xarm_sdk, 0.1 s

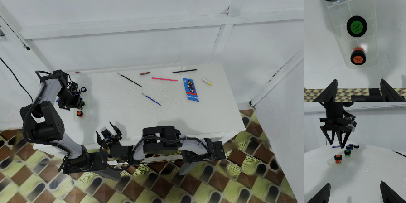R 151 203 97, 86 51 -1, 51 -86 2, 75. L 283 370 99, -6 1 -100, -9 -100 -1, 63. Camera -180 -37 959, 48 -2 -88, -8 -100 -2
right.set_servo_cartesian([151.3, 203.1, 96.5, 123.6, -88.7, 86.8])
right.set_gripper_position(691)
left.set_servo_cartesian([283.5, 370.1, 99.1, -179.6, 3.2, -5.4])
left.set_gripper_position(583)

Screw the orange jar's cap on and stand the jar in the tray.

right.set_gripper_position(701)
left.set_servo_cartesian([290.0, 370.1, 113.8, -179.3, 0.6, -5.9])
left.set_gripper_position(593)
